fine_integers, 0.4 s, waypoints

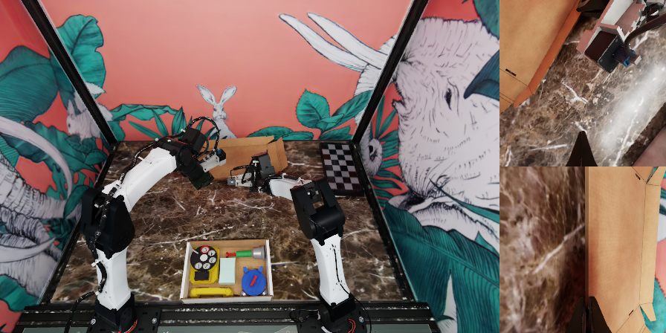R 509 -62 34, 62 36 -69, 72 7 69, 3. L 405 84 138, 21 -28 -94, -80 -60 0, 0. Camera -126 -58 870, 64 -1 -77, -1 -100 0
50855,-6221,3431,16650,20703,10583,264,40481,8396,13774,26299,-13190,4758,0

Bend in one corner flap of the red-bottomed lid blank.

45883,-9108,2814,14865,24884,8273,0,41439,7210,11271,26655,-12882,4696,0
